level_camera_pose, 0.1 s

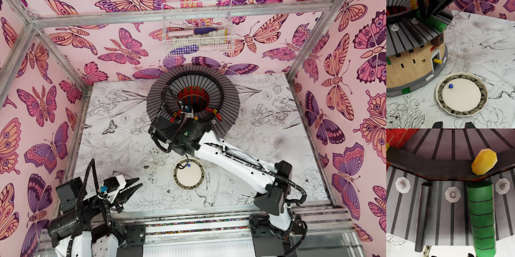R -27 650 282, 5 87 49, 100 -1 -7, 22. L -193 654 120, 80 27 54, 55 1 -83, 16. Camera 869, -1 90 44, 100 1 0
R493663321505587549600499493022 L452664280580527554555501417016

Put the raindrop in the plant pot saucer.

R501661321495592538600503507022
